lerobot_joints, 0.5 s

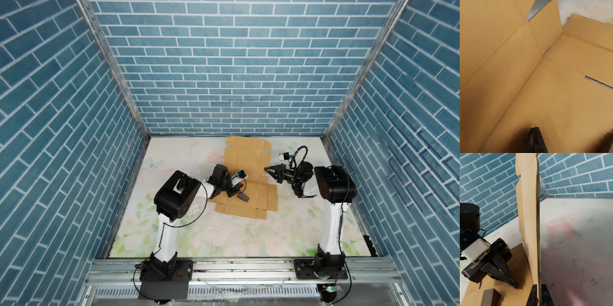R joints 2 128 51 73 -67 22, 433 -137 92, 36 93 -3, 83 -33 -44, 2. L joints -30 120 58 22 29 27, 381 -7 16, 33 -75 -58, -92 -39 -2, 0. Camera -121 66 888, 64 -1 -77, -1 -100 1
{"right_j1.pos": 2.0, "right_j2.pos": 128.2, "right_j3.pos": 51.0, "right_j4.pos": 73.3, "right_j5.pos": -67.4, "right_j6.pos": 21.8, "right_grip.pos": 3, "left_j1.pos": -29.5, "left_j2.pos": 120.2, "left_j3.pos": 57.6, "left_j4.pos": 21.9, "left_j5.pos": 28.8, "left_j6.pos": 26.6, "left_grip.pos": 0}

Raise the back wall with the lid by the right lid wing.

{"right_j1.pos": 2.1, "right_j2.pos": 123.0, "right_j3.pos": 55.8, "right_j4.pos": 52.7, "right_j5.pos": -72.1, "right_j6.pos": 35.4, "right_grip.pos": 0, "left_j1.pos": -29.6, "left_j2.pos": 121.8, "left_j3.pos": 57.2, "left_j4.pos": 18.9, "left_j5.pos": 26.0, "left_j6.pos": 26.9, "left_grip.pos": 0}
